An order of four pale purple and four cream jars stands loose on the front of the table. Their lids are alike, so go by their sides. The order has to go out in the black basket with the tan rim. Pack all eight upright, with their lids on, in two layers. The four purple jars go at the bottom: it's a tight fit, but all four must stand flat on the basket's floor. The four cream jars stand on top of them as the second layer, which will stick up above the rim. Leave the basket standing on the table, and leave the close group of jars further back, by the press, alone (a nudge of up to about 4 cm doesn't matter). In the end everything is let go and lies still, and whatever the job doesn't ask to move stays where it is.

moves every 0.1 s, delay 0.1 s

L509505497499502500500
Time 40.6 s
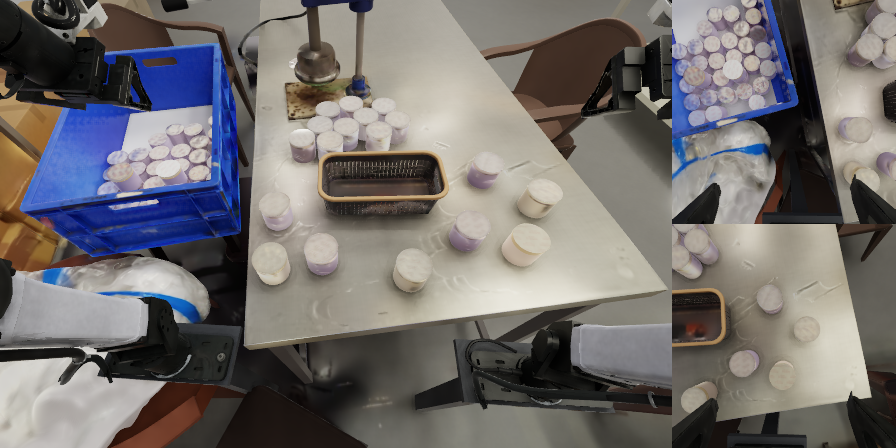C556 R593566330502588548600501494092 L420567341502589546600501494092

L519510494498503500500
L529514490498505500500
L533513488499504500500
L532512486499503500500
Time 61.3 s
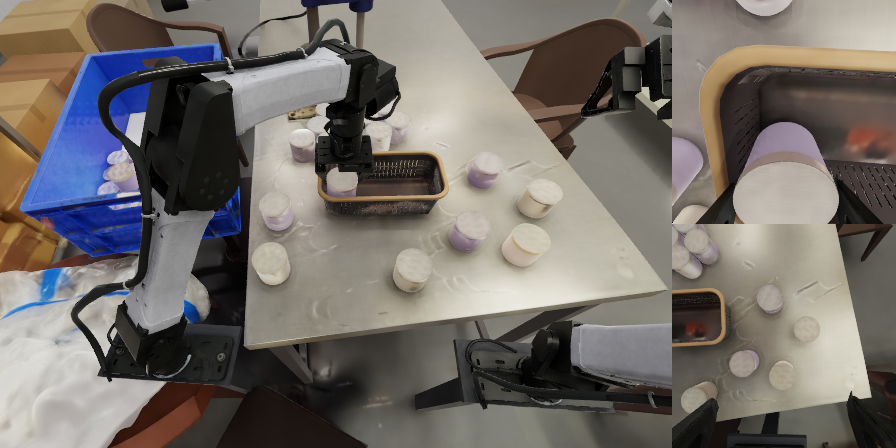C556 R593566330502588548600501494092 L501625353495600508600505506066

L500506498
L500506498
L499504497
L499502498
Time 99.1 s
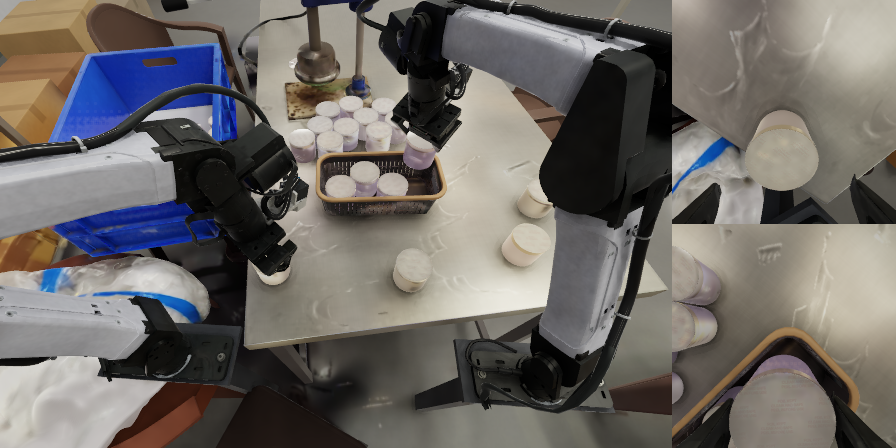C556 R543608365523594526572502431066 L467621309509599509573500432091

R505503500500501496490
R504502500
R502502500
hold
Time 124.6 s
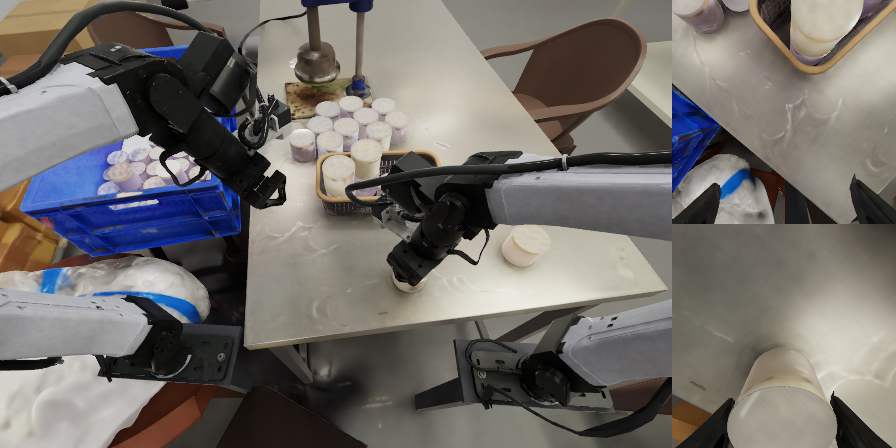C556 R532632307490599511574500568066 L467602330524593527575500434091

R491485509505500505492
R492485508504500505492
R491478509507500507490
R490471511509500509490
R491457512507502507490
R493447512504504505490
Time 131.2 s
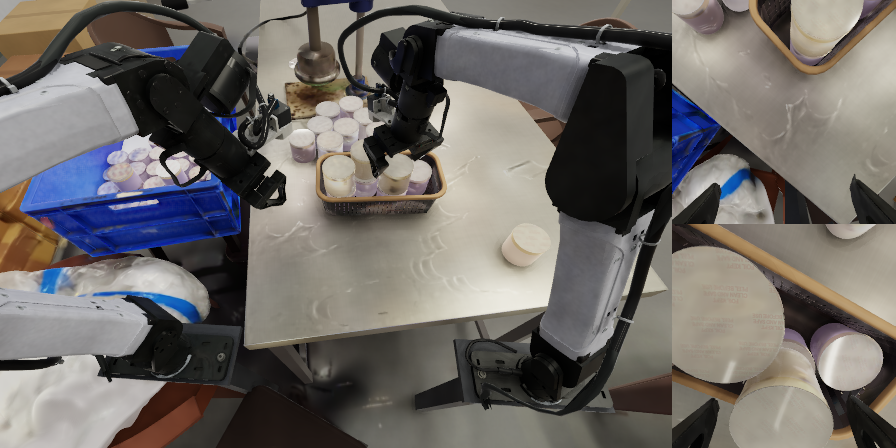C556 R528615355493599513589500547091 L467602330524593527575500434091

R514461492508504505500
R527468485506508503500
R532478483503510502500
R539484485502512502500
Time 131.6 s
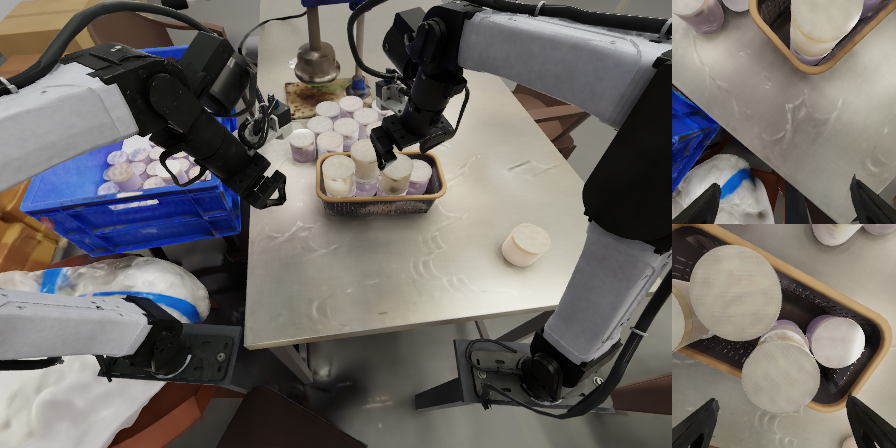C556 R532606350491598519590500543091 L467602330524593527575500434091

R543487484502513501500
R544488482502514501500
R531487488503510502500
R531488488503510502500
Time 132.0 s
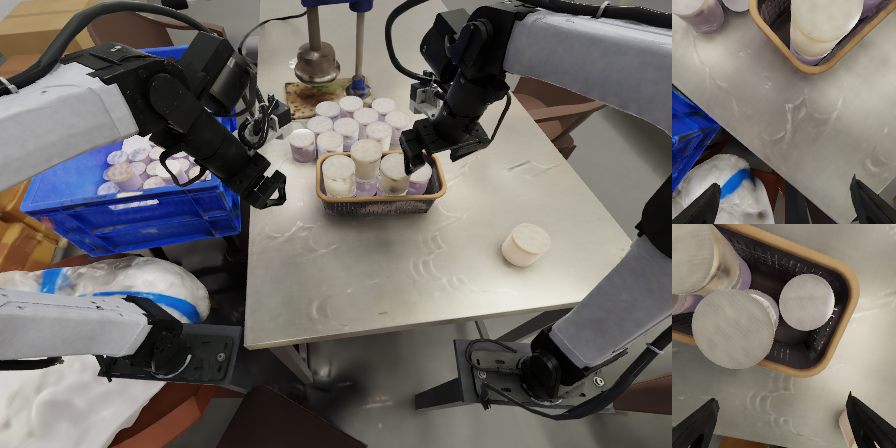C556 R544605345493598519595500531091 L467602330524593527575500434091

R535491486502511501500
R542491481502513501500
R530490487503509501500
R530491486502509501500
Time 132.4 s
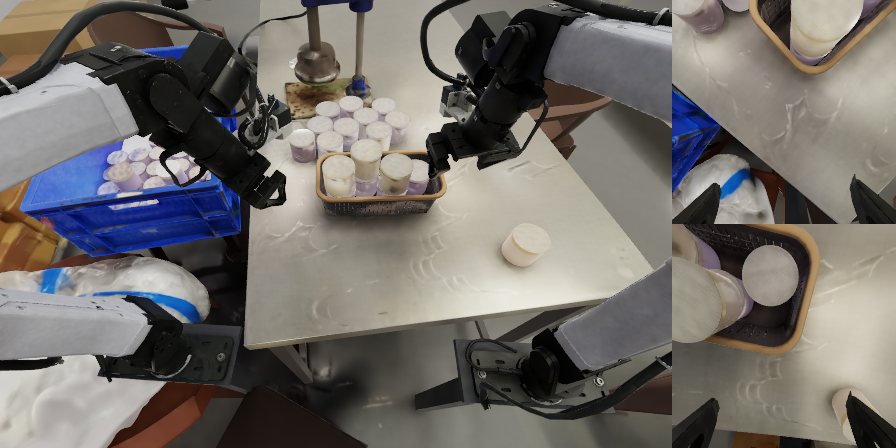C556 R554604341495598519598501522091 L467602330524593527575500434091

R534494484501510501500
R542495480501512501500
R529493484502508502500
R528495483502508502500
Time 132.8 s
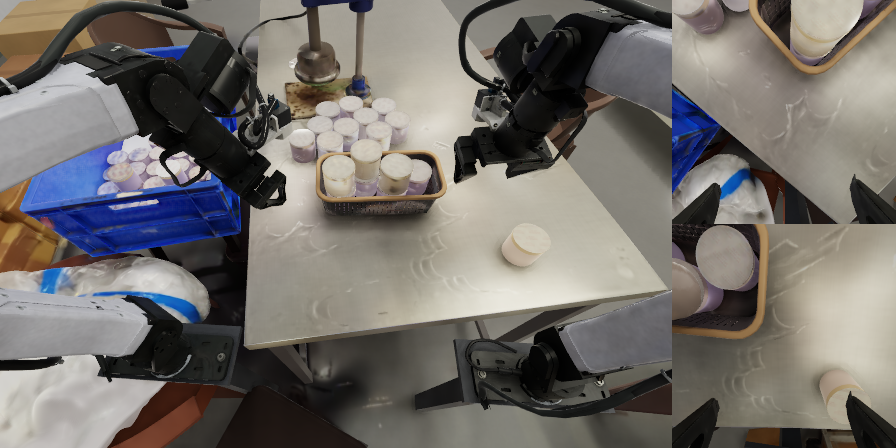C556 R564604336498598520600500510091 L467602330524593527575500434091

R531499481501508502500
R539500478501510502500
R526497485502506501500
R524500485502505502500
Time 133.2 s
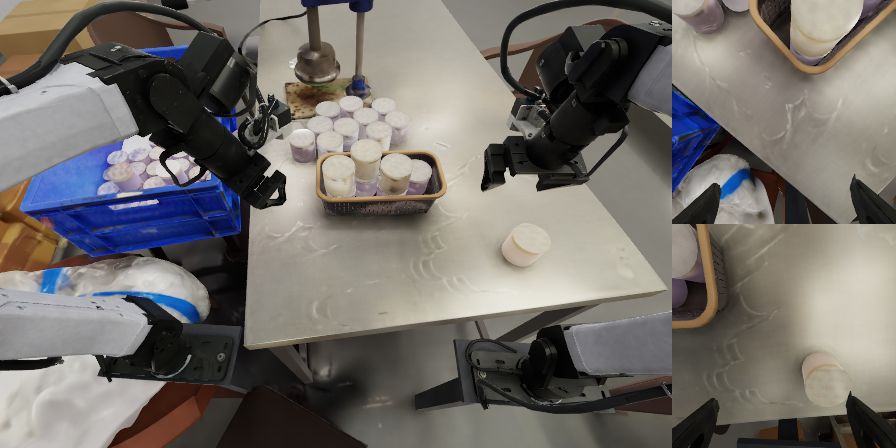C556 R576605331500598520600500497091 L467602330524593527575500434091

R528505483501506502500
R535508480501509502500
R523504486502505502500
R516510489502504502500
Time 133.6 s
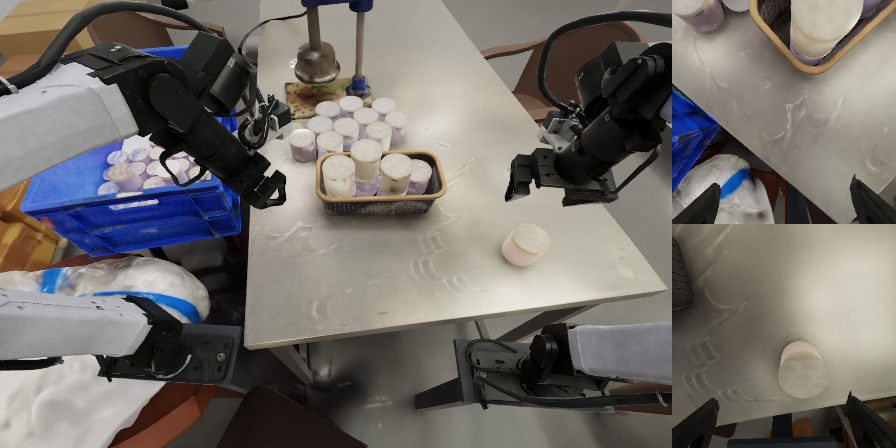C556 R586608326502598519599500486091 L467602330524593527575500434091

R512516492502504502500
R512519490501506502500
R510515490501505502500
R505511491500503501500
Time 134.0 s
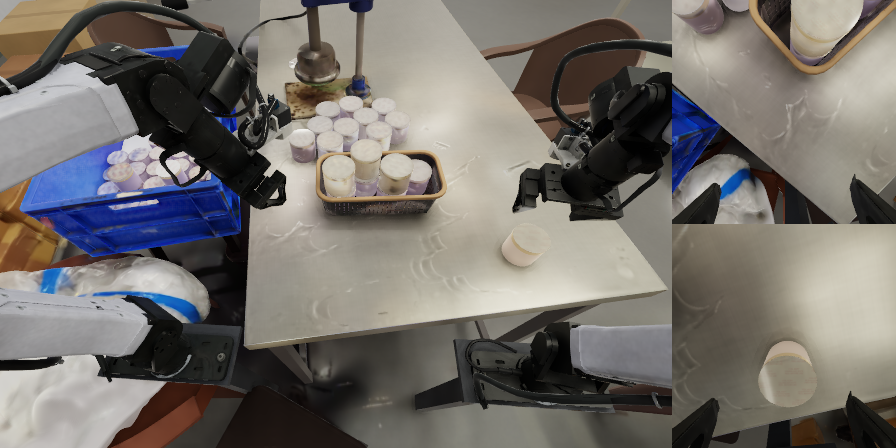C556 R591615323503598518598501480091 L467602330524593527575500434091

R501508493
R499507494499500501500
R499506495
R499505495499500500500
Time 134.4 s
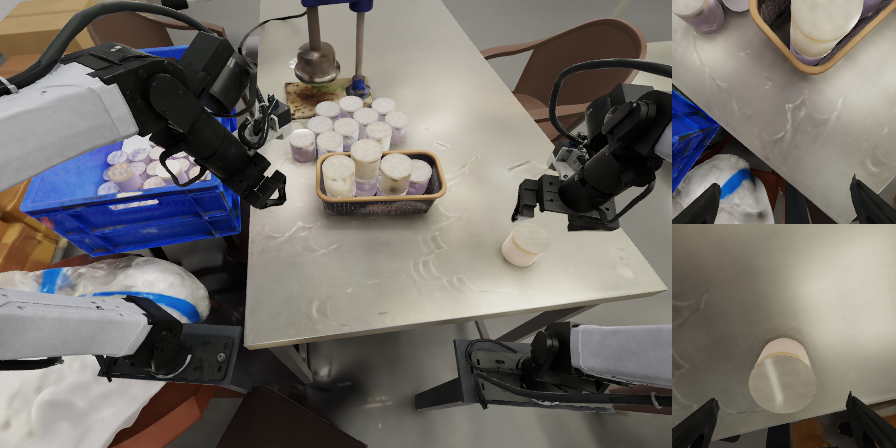C556 R591619321503599516598501478091 L467602330524593527575500434091

R499507495498500500500
R499507495
R499507496498500500500
R499505496
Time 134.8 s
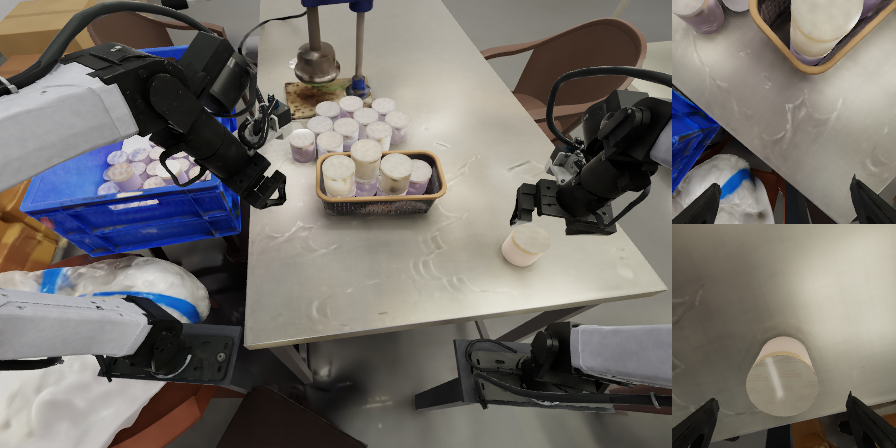C556 R591621320503599515598500478091 L467602330524593527575500434091

R499503497
R499501498
R499501498
hold
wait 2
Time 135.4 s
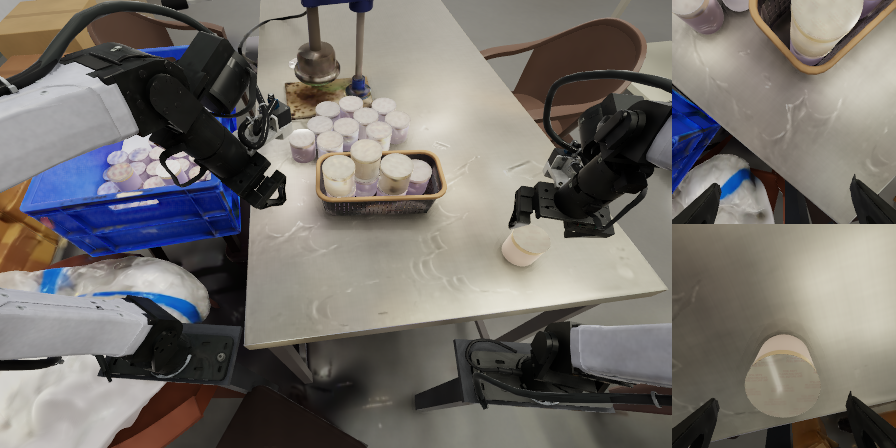C556 R591622320503599514598500478091 L467602330524593527575500434091

hold
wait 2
R499507498499500500500
R498514497
R498515496
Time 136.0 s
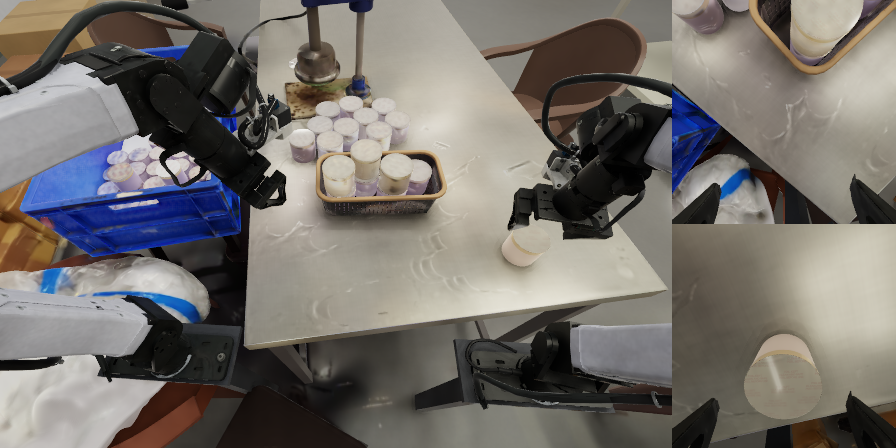C556 R590623319503599514598500478091 L467602330524593527575500434091

R499514496
R500512498
R500512499
R500511499
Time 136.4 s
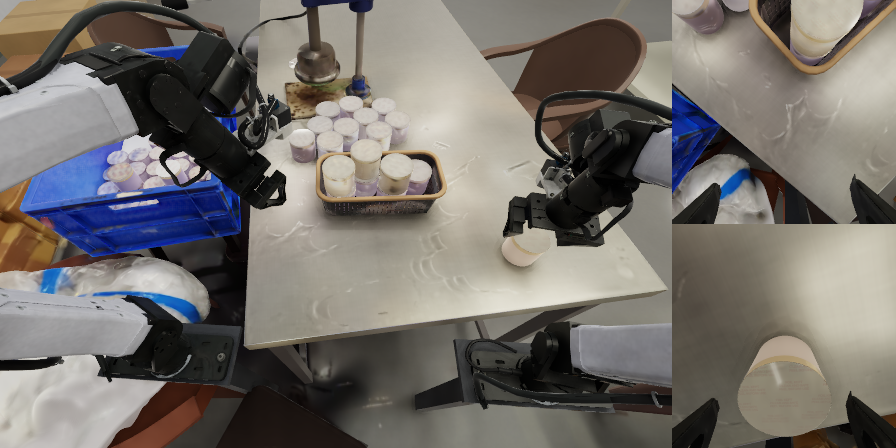C556 R590628318503599514598500478091 L467602330524593527575500434091

R500509499
R500508501499500501493
R501507504500500500493
R501506504
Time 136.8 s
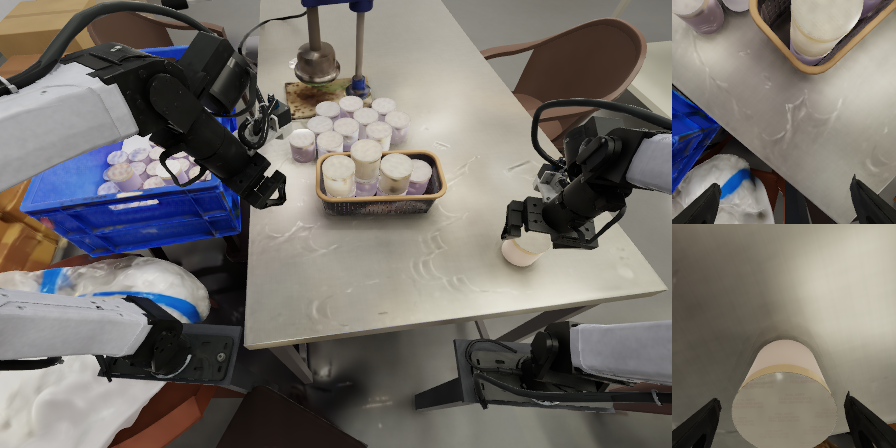C556 R590630319503599514598500478085 L467602330524593527575500434091

R500504502
R500503500
R500503500
R500502500
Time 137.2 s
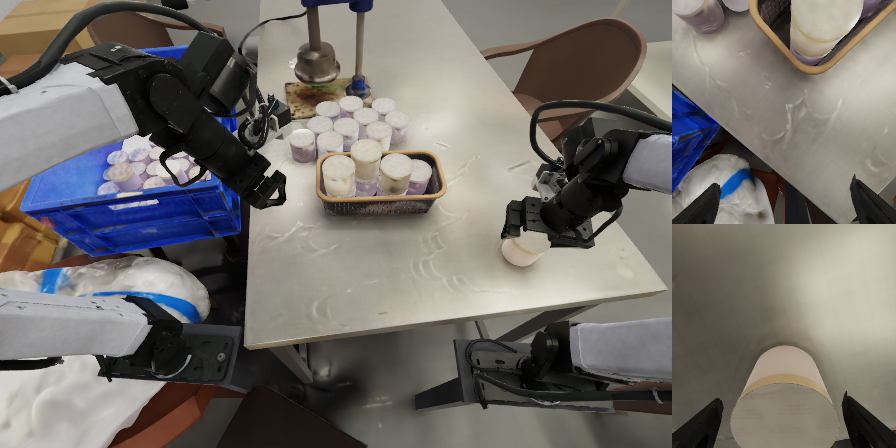C556 R590631320503599514598500478085 L467602330524593527575500434091

R500502500
hold
hold
hold
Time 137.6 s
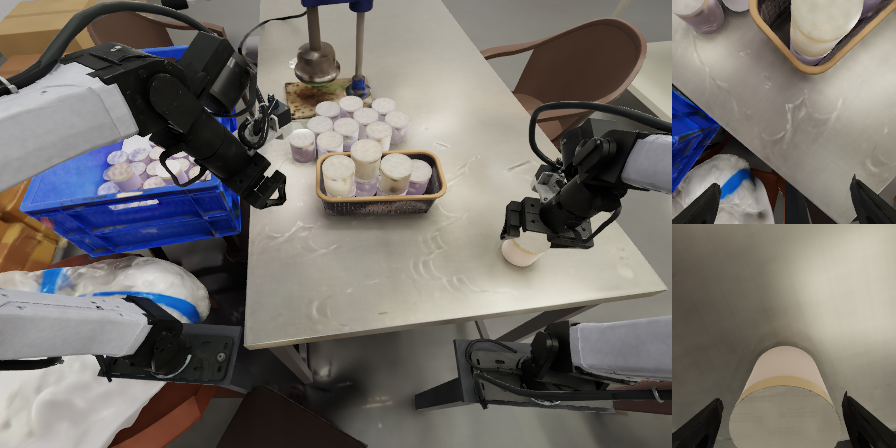C556 R590631319503599513598500478085 L467602330524593527575500434091

hold
R502492507504500499473
R503483514507500499473
R503483513507500499488
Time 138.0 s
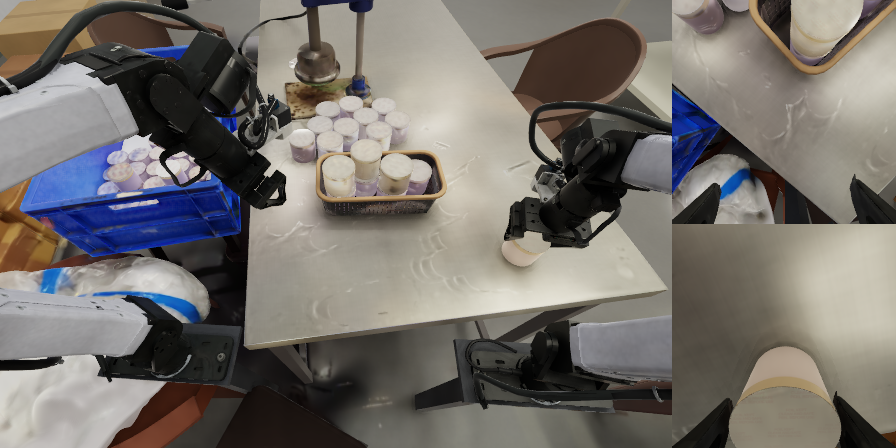C556 R590632320503599514598500478068 L467602330524593527575500434091

R503484513507500499493
R503484513507500499493
R503484512507500499493
R503477514510500498483
R503471516513500498490
R501456516511502499490
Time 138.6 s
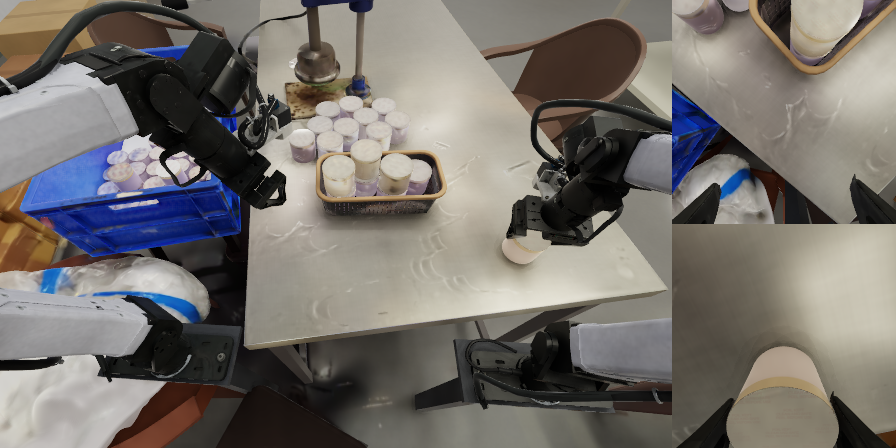C556 R591628321504598519598500478065 L467602330524593527575500434091

R498445514506503500490
R489439521504505501490
R481438530504505501490
R476454533503506501490
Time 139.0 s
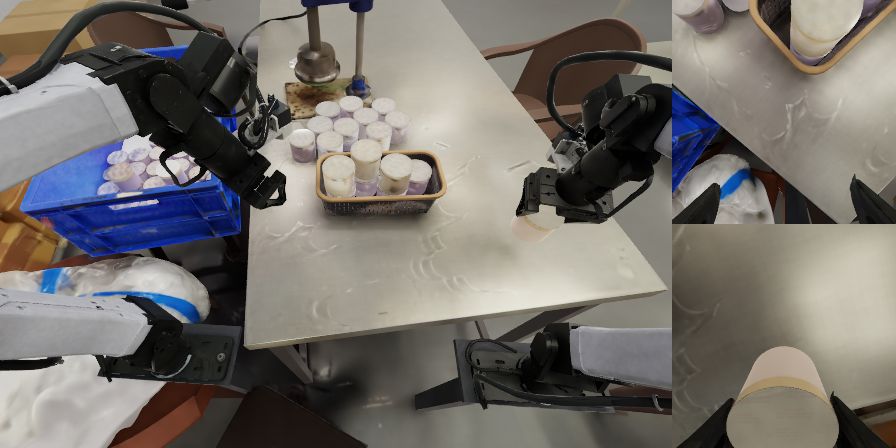C556 R588613325504598521597501477065 L467602330524593527575500434091

R474471533501507502490
R475481529499508502490
R474486529499508502490
R473489531500508501490
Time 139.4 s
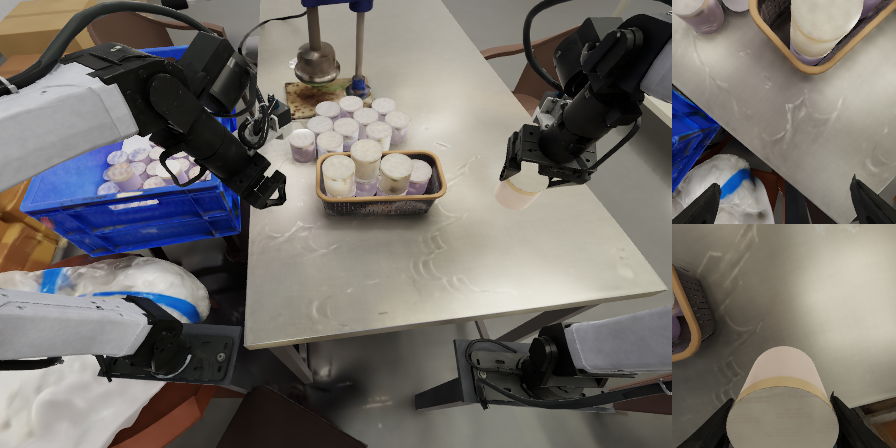C556 R579603335503598521597503474065 L467602330524593527575500434091

R472492531500508501490
R472495531500508501490
R472496531500508501490
R473496530499507501490
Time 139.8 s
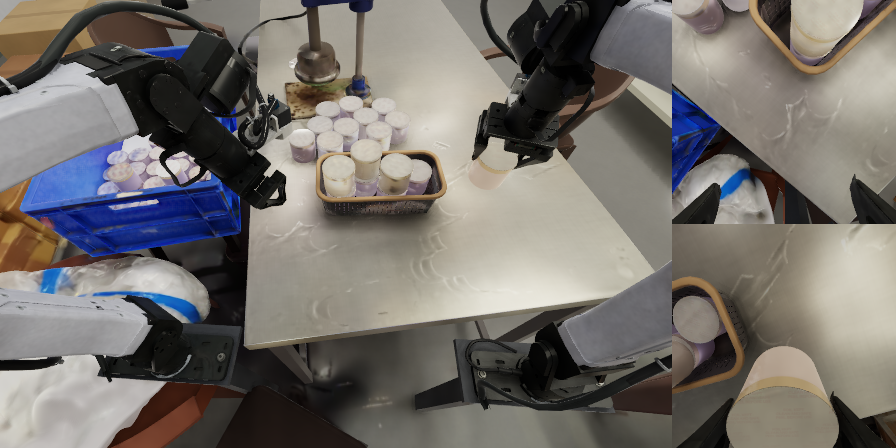C556 R568602345502598520595504469065 L467602330524593527575500434091

R472496530499507501490
R472496532500507501490
R472497531500507501490
R472498531500506501490
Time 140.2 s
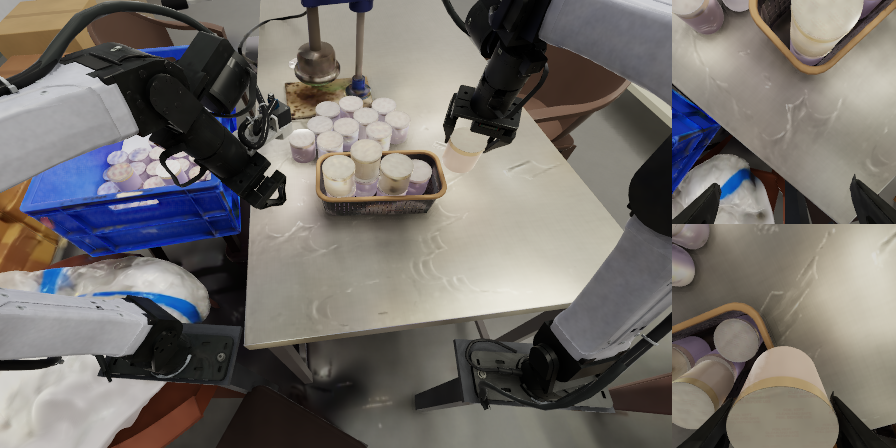C556 R558602356502598519594505465065 L467602330524593527575500434091

R474498528500506501490
R478498525500505501490
R485498518500504501490
R491504509499503499490
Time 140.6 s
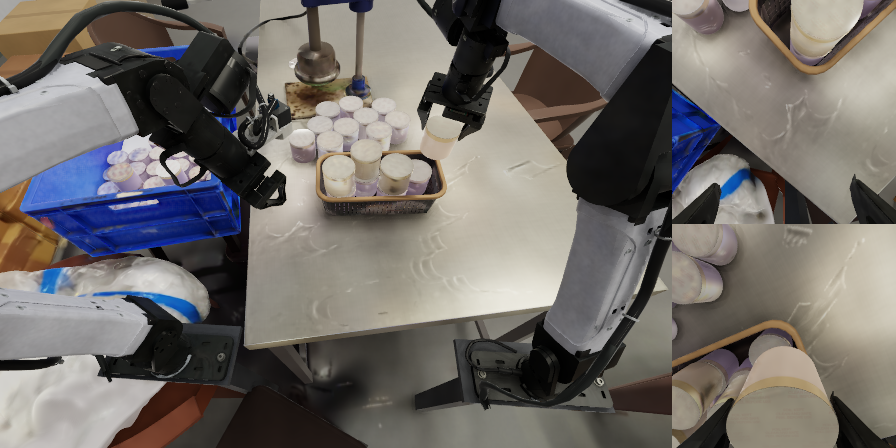C556 R549602365501598518592506461065 L467602330524593527575500434091

R495509502498502498490
R496512499497501497490
R498512498497501497490
R500513497497501496490
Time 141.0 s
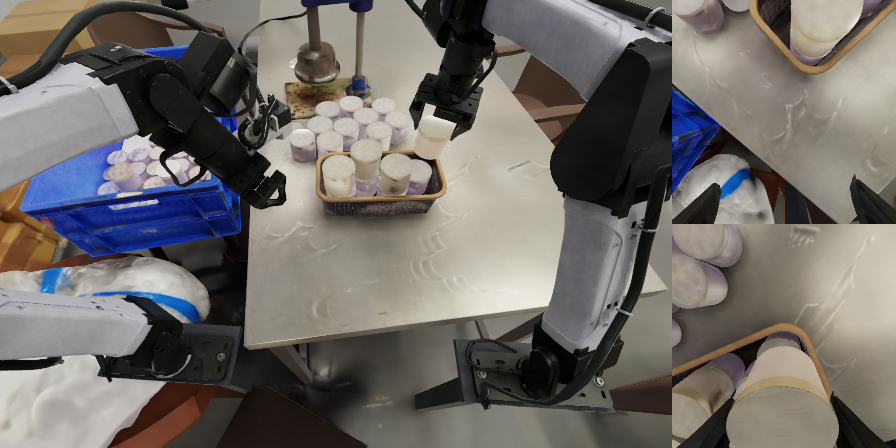C556 R547604366502599516591505460065 L467602330524593527575500434092

R500514497496501496490
R500516497496500496490
R500517497496500496490
R501515496496500497490
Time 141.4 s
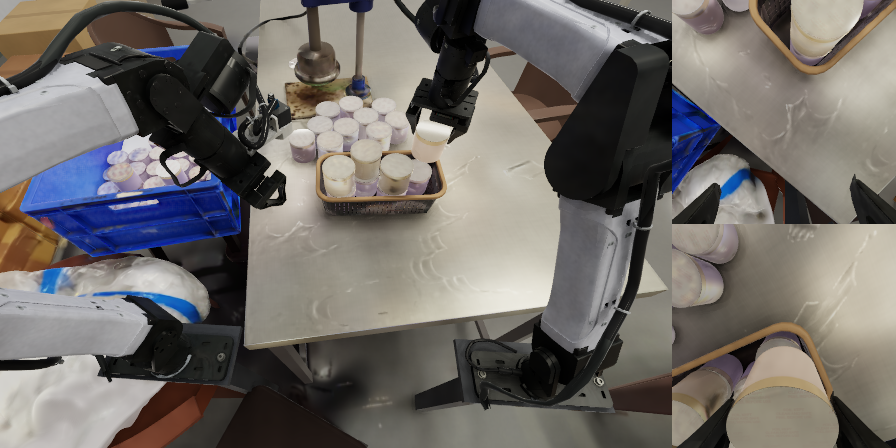C556 R546606365504599514591503459065 L467602330524593527575500434092

R501512497497500497490
R502510498498500498490
R501509499
R502508498498500498490
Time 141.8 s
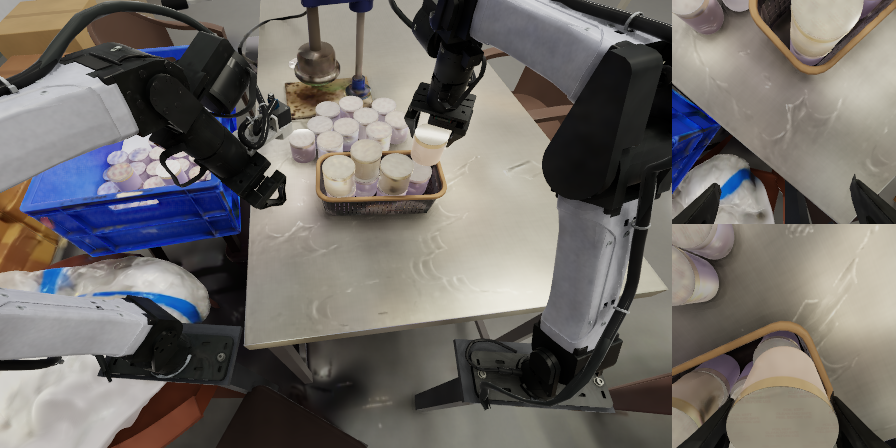C556 R546607365504599514591502459065 L467602330524593527575500434092

R501507498
R501507499
R501506499
R501505499
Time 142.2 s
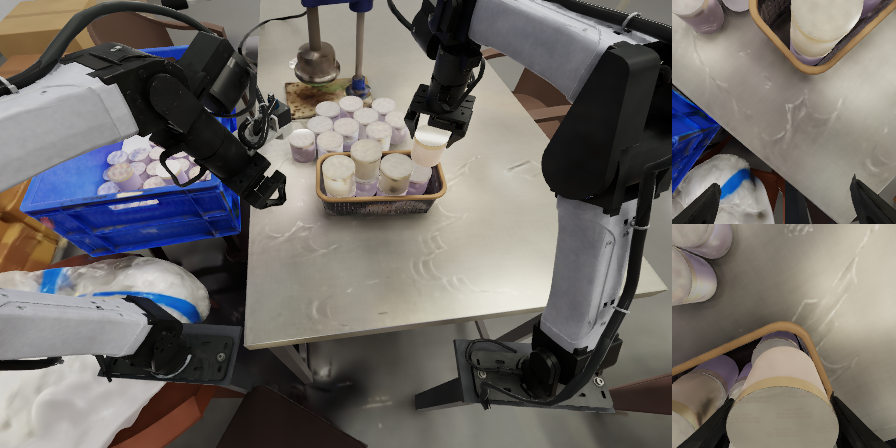C556 R546608365505599513591501459065 L467602330524593527575500434092

R501503499
hold
hold
hold
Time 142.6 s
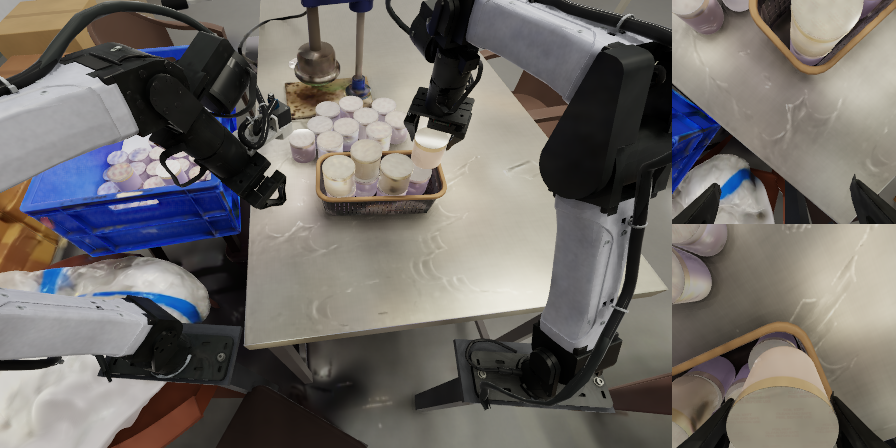C556 R546609365506599512591499459065 L467602330524593527575500434092

hold
R496504500
R493507500
R493508500
R494509500
R496508501
R497508501
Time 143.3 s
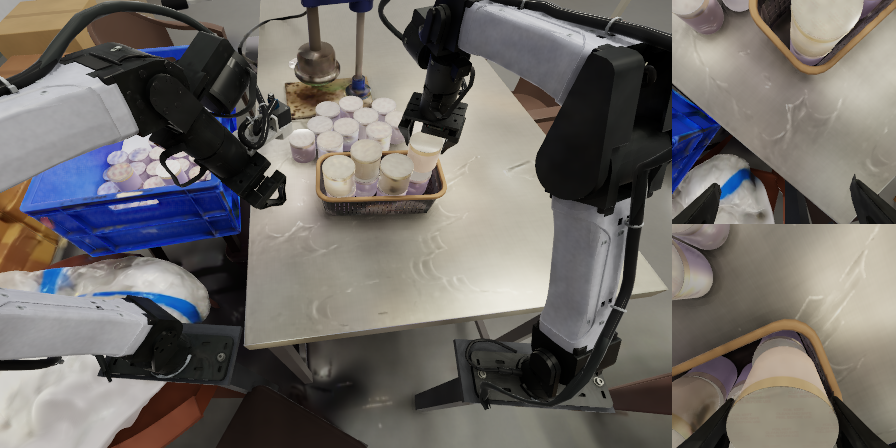C556 R544612365506599512591499460065 L467602330524593527575500434092

R498506501
R499506501
R500507501
R500506501
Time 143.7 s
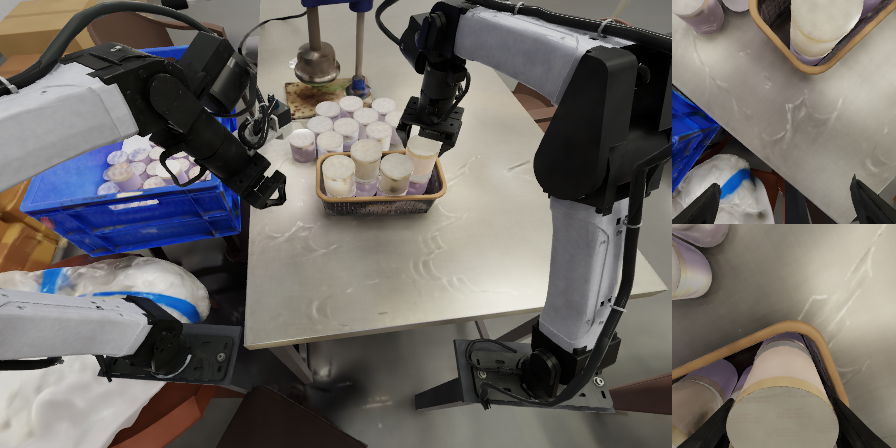C556 R543615365506599512591499459065 L467602330524593527575500434092

R500503500
hold
hold
hold
R500498501501500500518
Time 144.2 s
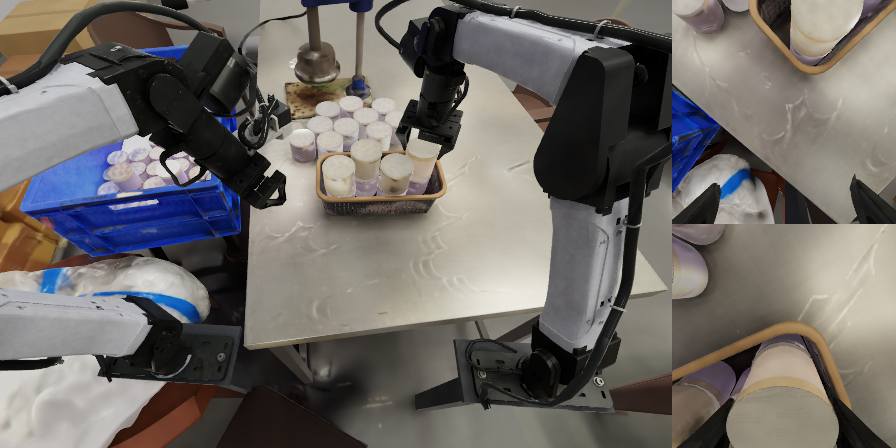C556 R543615365506599512591499459065 L467602330524593527575500434092

R500497501501500500518
R500488500503500501513
R500479500506500502500
R500469500508500503500
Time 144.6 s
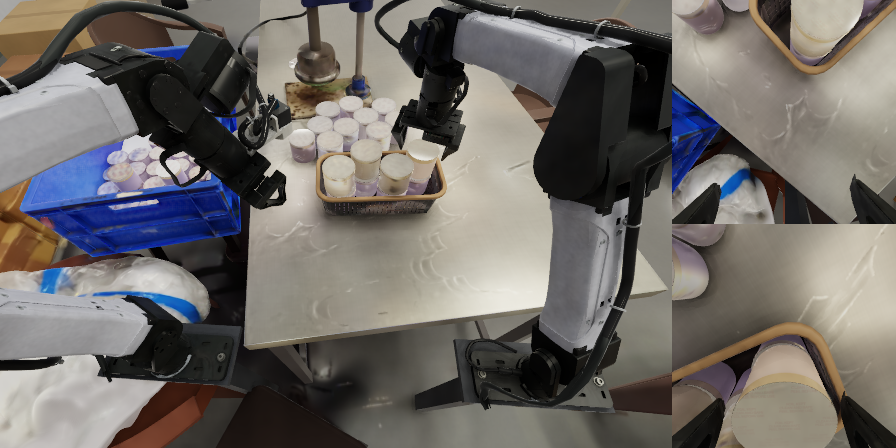C556 R543615365506599512591499459082 L467602330524593527575500434092

R500460499510500504500
R509449499510500502505
R519445498509500500505
R532452500509500499507
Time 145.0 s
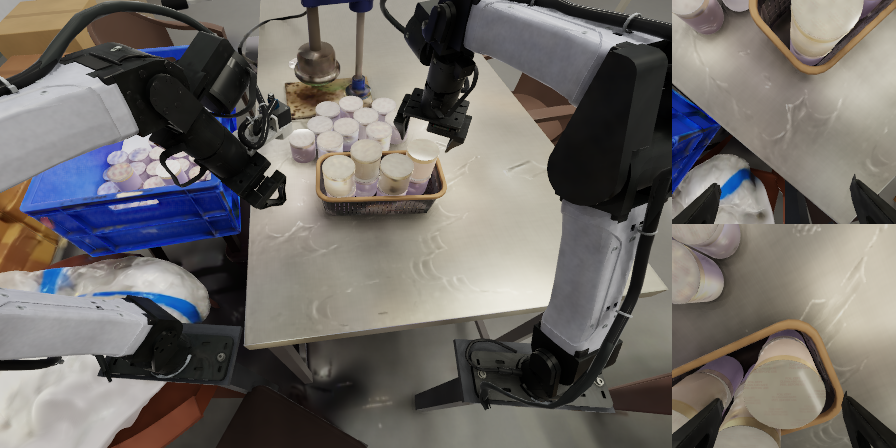C556 R544608364505598517591503459085 L467602330524593527575500434092

R541459503510500498505
R547467501509500497500
R549478497506498496500
R548485496505497496500
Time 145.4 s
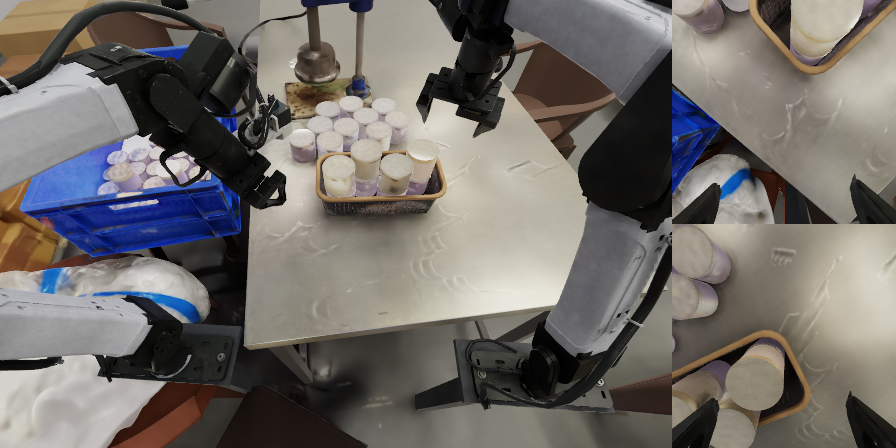C556 R555599364507597524590504457091 L467602330524593527575500434092

R546488496505497496500
R546487495505497496500
R544487495505497496500
R542487495505497496500
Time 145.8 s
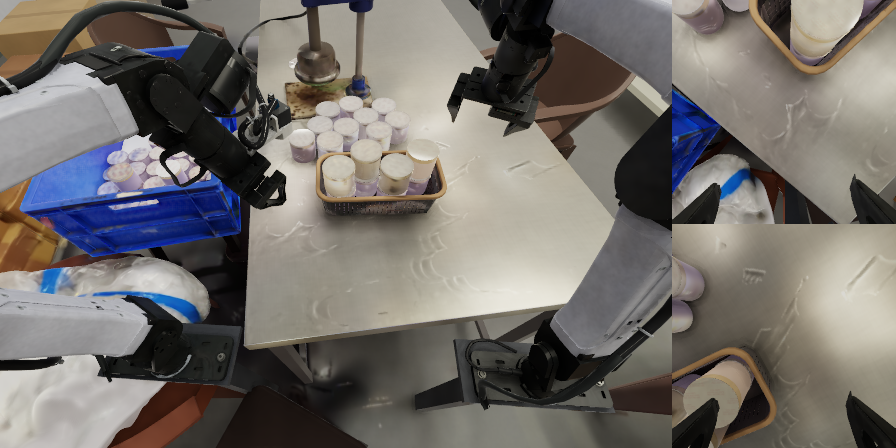C556 R569598364511596527590502457091 L467602330524593527575500434092

R532488496504497497500
R526488496504497498500
R522488496504497498500
R522488496504498498500
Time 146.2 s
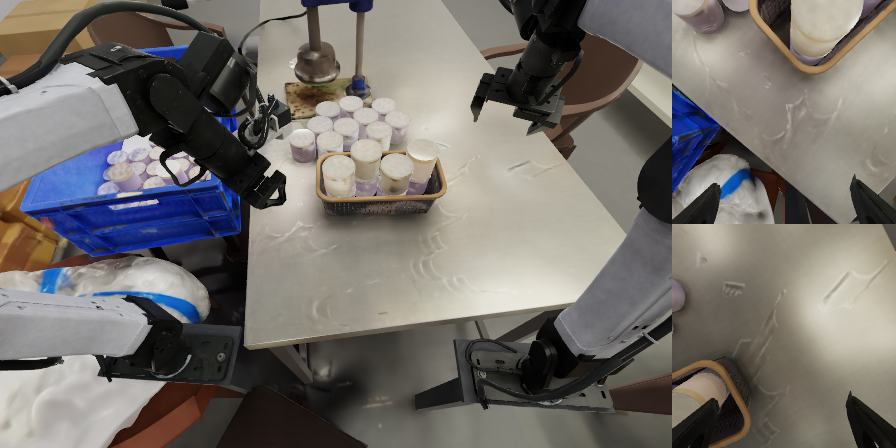C556 R578598364513595529591500458091 L467602330524593527575500434092

R519488496504498499500
R516488496504498499500
R515489496503498499500
R514488496503498499500
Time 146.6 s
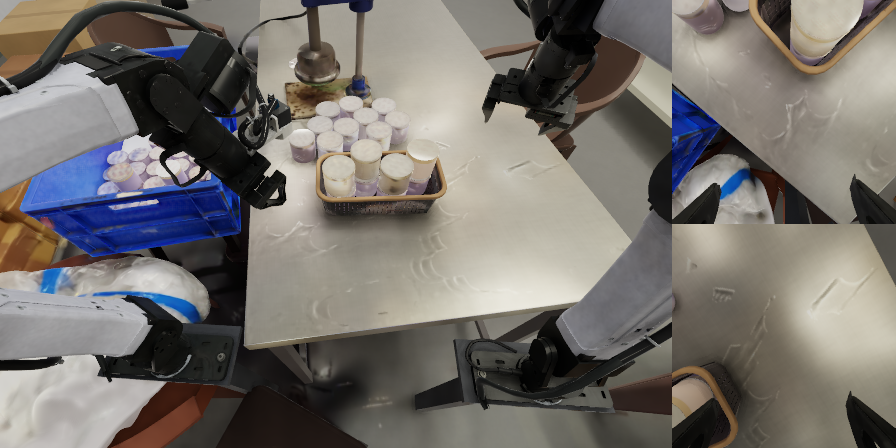C556 R583598363515594530591499458091 L467602330524593527575500434092

R514488497504499499500
R513488497504499500500
R510488496503499500500
R508488496503499500500
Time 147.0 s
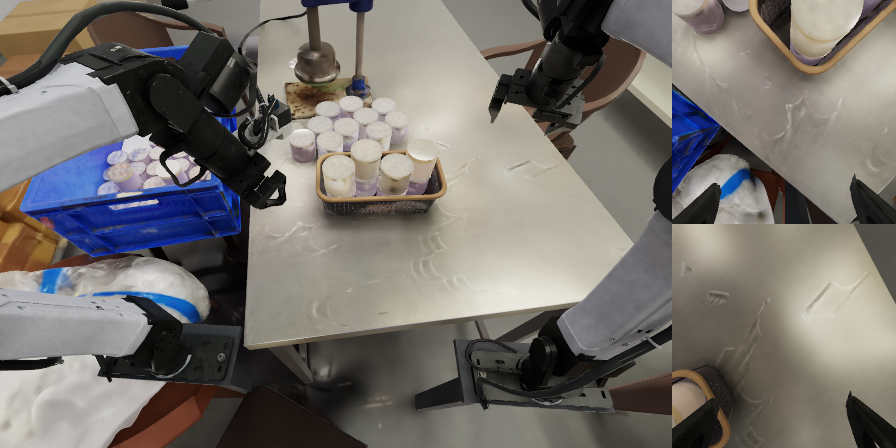C556 R586598363516594531591499458091 L467602330524593527575500434092

R505488497503498500500
R505488497503499500500
R505488497503499500500
R505488497503499500500
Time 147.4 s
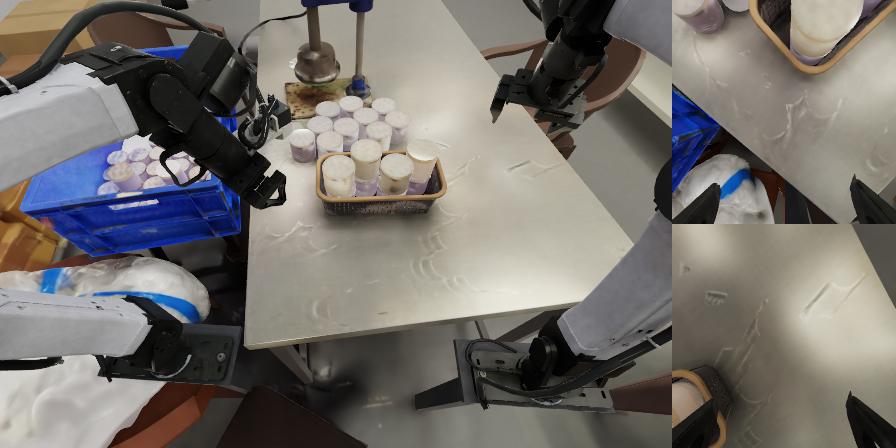C556 R586598363516594531591498459091 L467602330524593527575500434092

R504490497503499501500
R502495498
hold
R498502500
